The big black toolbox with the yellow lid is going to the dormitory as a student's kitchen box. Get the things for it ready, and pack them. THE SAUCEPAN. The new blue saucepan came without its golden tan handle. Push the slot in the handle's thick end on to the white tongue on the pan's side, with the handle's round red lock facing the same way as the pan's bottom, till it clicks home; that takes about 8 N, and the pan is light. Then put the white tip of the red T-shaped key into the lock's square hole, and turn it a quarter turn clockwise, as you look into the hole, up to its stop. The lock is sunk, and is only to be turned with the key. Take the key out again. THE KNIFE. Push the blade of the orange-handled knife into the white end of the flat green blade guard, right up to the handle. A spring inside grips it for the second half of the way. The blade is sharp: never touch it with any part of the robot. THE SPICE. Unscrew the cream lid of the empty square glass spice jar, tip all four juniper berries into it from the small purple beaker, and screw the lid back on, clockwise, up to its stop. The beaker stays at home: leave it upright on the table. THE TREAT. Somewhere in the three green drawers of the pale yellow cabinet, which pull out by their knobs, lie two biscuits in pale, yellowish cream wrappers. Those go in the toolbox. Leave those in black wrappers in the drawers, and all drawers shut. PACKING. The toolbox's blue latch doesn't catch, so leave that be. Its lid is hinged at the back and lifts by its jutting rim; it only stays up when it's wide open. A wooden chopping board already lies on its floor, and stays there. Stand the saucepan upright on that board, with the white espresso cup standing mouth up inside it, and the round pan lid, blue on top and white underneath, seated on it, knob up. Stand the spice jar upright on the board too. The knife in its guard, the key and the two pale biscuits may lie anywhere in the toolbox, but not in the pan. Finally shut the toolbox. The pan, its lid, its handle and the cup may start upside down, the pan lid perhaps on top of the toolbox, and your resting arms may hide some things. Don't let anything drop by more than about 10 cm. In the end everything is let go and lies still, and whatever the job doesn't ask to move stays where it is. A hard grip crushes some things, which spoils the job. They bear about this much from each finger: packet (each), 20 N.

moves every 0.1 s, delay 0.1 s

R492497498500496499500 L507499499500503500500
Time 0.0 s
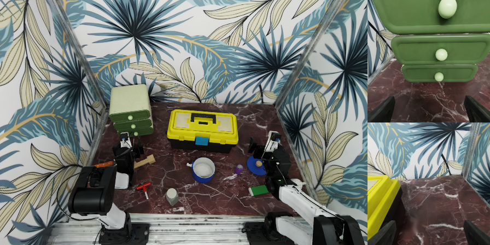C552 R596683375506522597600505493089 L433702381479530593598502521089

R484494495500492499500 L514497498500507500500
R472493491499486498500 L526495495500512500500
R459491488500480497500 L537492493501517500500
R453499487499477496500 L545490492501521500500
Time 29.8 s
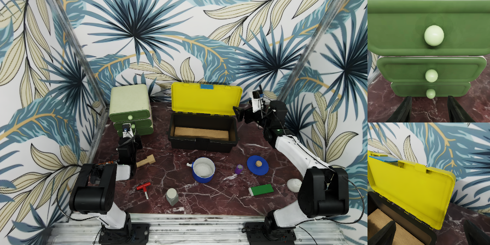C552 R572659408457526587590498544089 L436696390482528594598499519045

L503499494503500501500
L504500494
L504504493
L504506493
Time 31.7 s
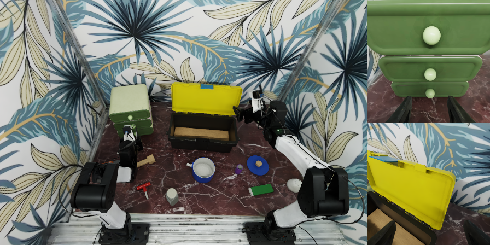C552 R572659408457526587590498544089 L437696389481525595598500520045

L496507536500500501500
L496507537
L494506533
L494505524
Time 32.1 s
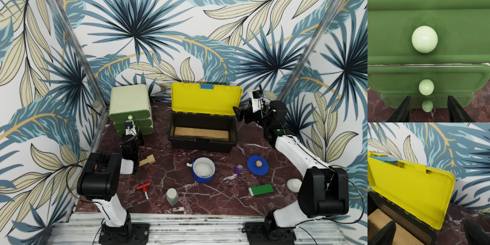C552 R572659408457526587590498544089 L437698398481525595598501520045

L495504518
L496504512
L497504509
L497505506
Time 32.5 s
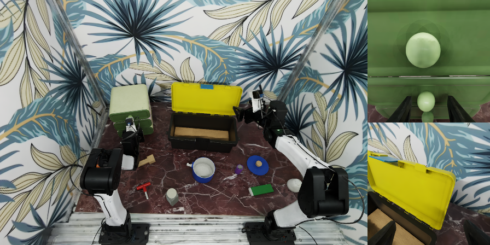C552 R572659408457526587590498544089 L436698402480524595598501520045

L497505506
L497505506500501500495
L497505506500501500495
L498504504500501500493
L500500503500500500493
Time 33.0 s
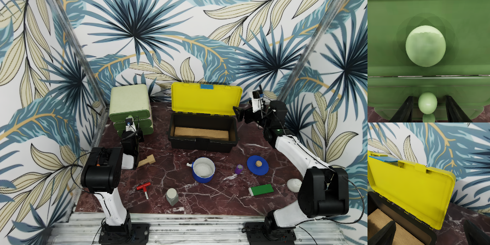C552 R572659408457526587590498544089 L435699403481525595598501520040

L501498502501500500493
L500498501501500500493
L500498501500500500493
L501498501500500500493
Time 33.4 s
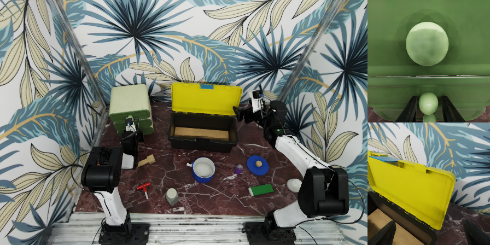C552 R572659408457526587590498544089 L435700403481525595598501520030

L501499501500500500493
L501499501500500500493
L502499501500501499493
L502499501500501499495
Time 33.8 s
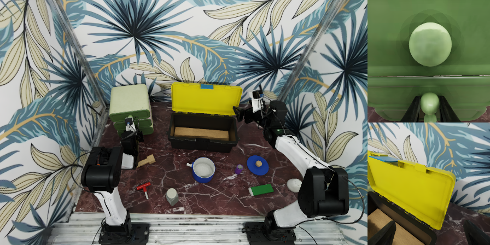C552 R572659408457526587590498544089 L435700403480525595598501520023

L502499501500501500495
L503499493500501499507
L504499485
L506500470
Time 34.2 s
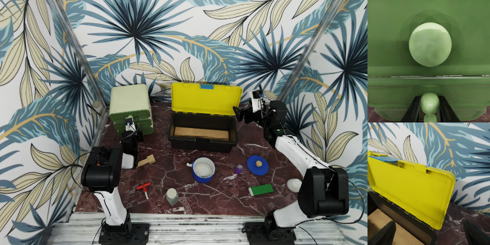C552 R572659408457526587590498544089 L435700403480525595598501520023

L506501456498500499500
L505501463
L505501463494499499500
L506501461490499498500
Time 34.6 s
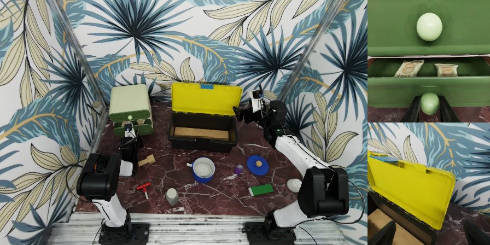C552 R572659408457526587590498544089 L436700394481527595598501519023

L506502462490499498500
L506503459486499497500
L506503460484498497500
L505504463485498497500
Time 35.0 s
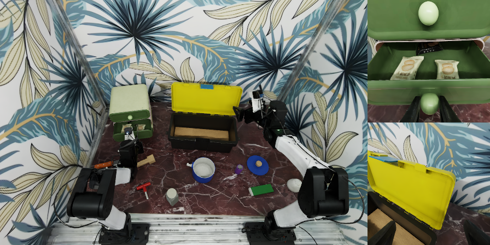C552 R572659408457526587590498544089 L438700384482538591598502519023

L505505465486498497500
L504507468486499497500
L503505470488499497500
L502504474489498498500
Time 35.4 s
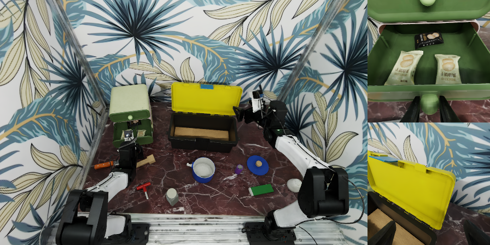C552 R572659408457526587590498544089 L440700375483551584598502519023

L502504480491498498500
L501504483492498498500
L502504484493498498500
L502504484493498498500
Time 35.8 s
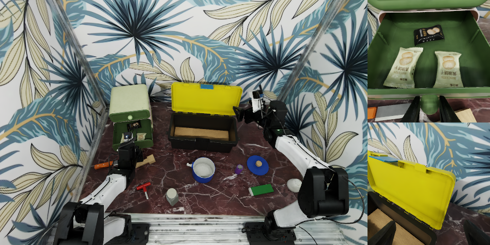C552 R572659408457526587590498544089 L441700370484558580598502519023

L501504484493498499500
L501504484493498499500
L501504485494499499500
L501504488495499499500
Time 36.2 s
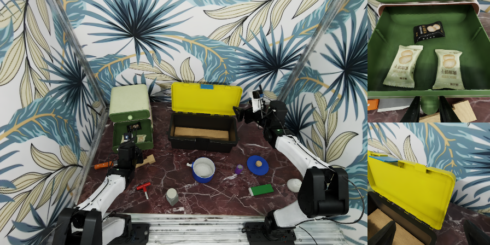C552 R572659408457526587590498544089 L441700368484562577598502519023

L500504491496499499500
L500504492497499500500
L500504493
L500504493
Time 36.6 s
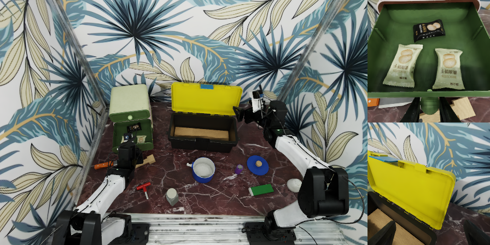C552 R572659408457526587590498544089 L442700367484563576598502519023

L500504494
L500504495
L500504496
L500504497
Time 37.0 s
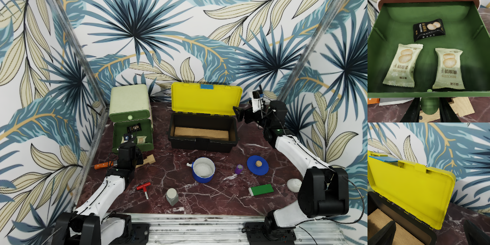C552 R572659408457526587590498544089 L442700366484564575598502519023

L500504498
L500504498
L500504498
L500503498
L499503498
L499503498
L499503499
L499503499
L499503499
L499503499
L499503499
L499503499
L499503499
L499503499
L499503499
L500503499
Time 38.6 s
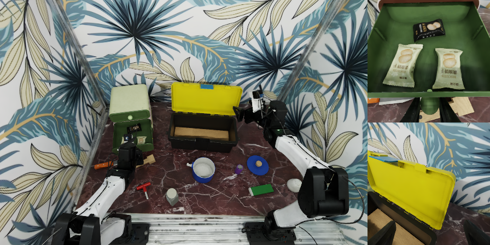C552 R572659408457526587590498544089 L442700365484564575598502519023

L500501499
L500499499
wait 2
L500500499499500500523
L500500499499500500523
L500497501500500500513
L500493504
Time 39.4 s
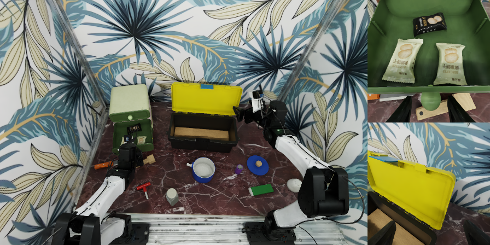C552 R572659408457526587590498544089 L442702364484566573598503519045

L500492505504500499500
L501491505504500499500
L502487501504500499500
L502482496503500500500
L502470490501500499512
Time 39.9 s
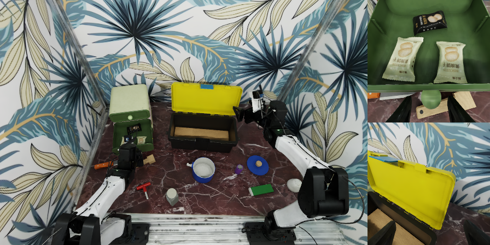C552 R572659408457526587590498544089 L442701363484566573598502519045

L504461486498500499512
L504449487493500498506
L504447487487500498500
L504452492480500498500
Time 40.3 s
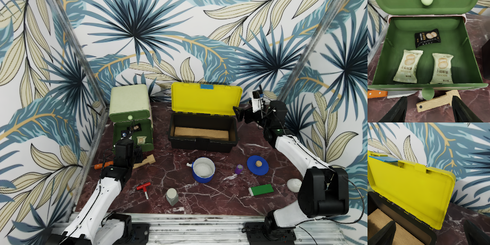C552 R572659408457526587590498544089 L443686362486565575598500519057

L505461494474501497500
L506480502469501497500
L506491506467501496500
L506509512468501496500
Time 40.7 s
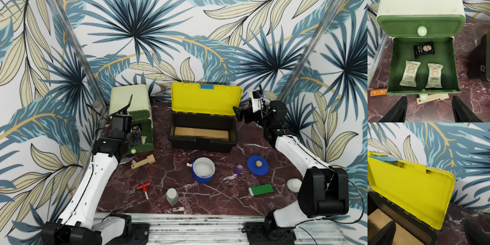C552 R572659408457526587590498544089 L446668369489577563598500518057

L505519516470501496500
L503521509476500497500
L502521508481500497500
L500518507486500497500
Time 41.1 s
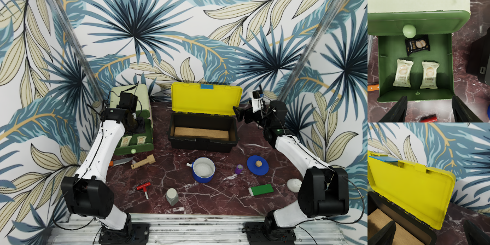C552 R572659408457526587590498544089 L448672378493591541599500516057

L499516510489499498500
L499515510491499498500
L499512506492500499500
L499509504494500499500
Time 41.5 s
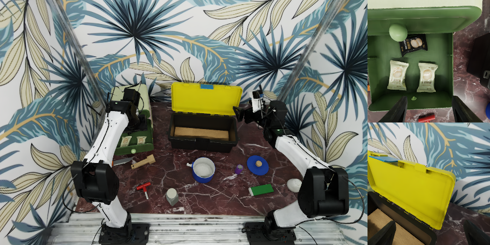C552 R572659408457526587590498544089 L449677382495594532599499516057

L498508504495499499500
L497509503495499500500
L497509503495499500500
L497509503495499500500
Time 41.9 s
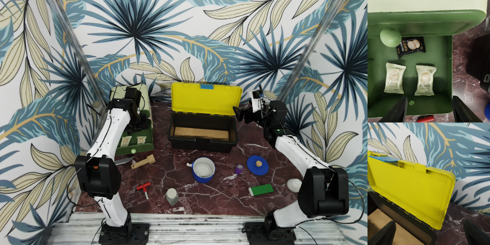C552 R572659408457526587590498544089 L450679385496595530599499516057

L497508503496499500500
L497508503496499500500
L496506501496499500500
L496504500497499500500
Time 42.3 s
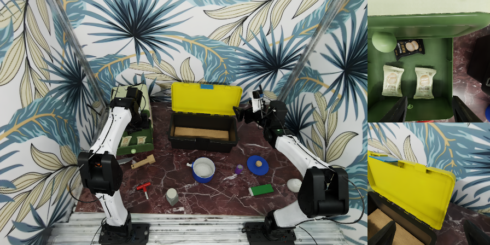C552 R572659408457526587590498544089 L450681386496596528599499516057

L496503498
L496502497
L496502497
L496502497
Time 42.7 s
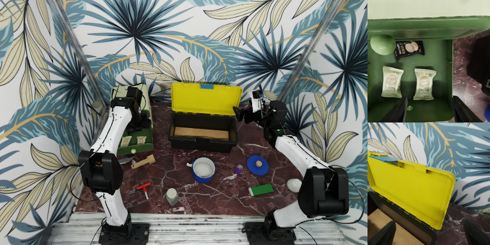C552 R572659408457526587590498544089 L450681387496596527599499516057

L496502498
L498502498
L499502499
hold
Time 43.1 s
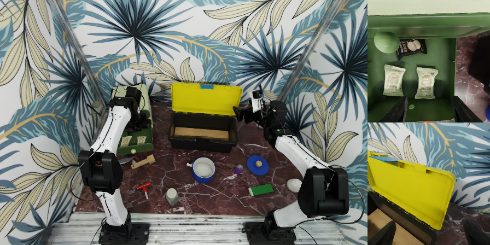C552 R572659408457526587590498544089 L449681386496597526599500517057

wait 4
L500505500
L500511499
L499522497
L499531495
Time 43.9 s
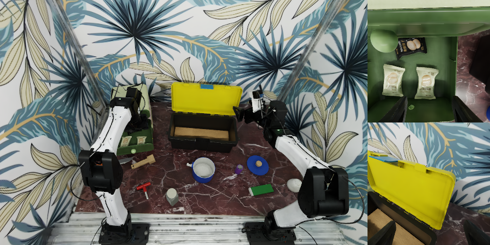C552 R572659408457526587590498544089 L449684386496597524599500517057

L499533496
L499528499505501499500
L499523502508501499500
L500520503509501499500
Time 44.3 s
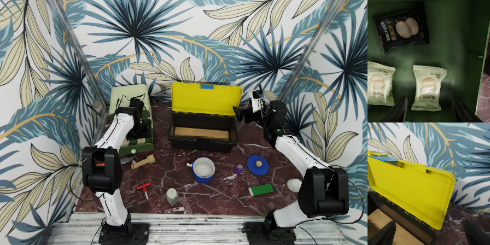C552 R572659408457526587590498544089 L448698382496598518598501517057

L500516504509501500500
L501513505508501500500
L501506506507501500500
L501502504506501500500
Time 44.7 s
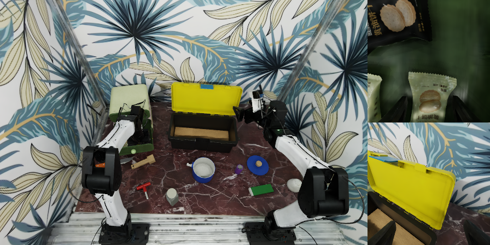C552 R572659408457526587590498544089 L448706381496598521598500518057

L500501501505501500500
L500500499503501500500
L500501499502501500495
L500502499502501501495
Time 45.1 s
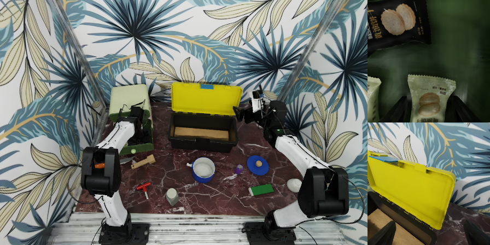C552 R572659408457526587590498544089 L448706382496597524598499518056

L501502498502501501495
L501502498
L501502497501501501495
L501502497501501500495
